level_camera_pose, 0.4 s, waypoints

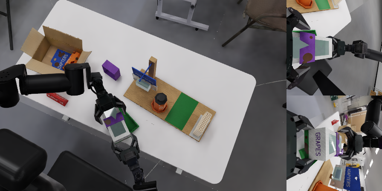R -99 1278 207, -40 26 88, 91 0 41, 81. L -132 1219 275, 30 71 -64, -90 0 -43, 102. Camera 1340, 0 95 31, 100 0 0
R475819302460526588591500541081 L467805319530571436410500457102

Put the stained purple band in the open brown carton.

R475819302460526588591500541041 L468808316530571436409500458103
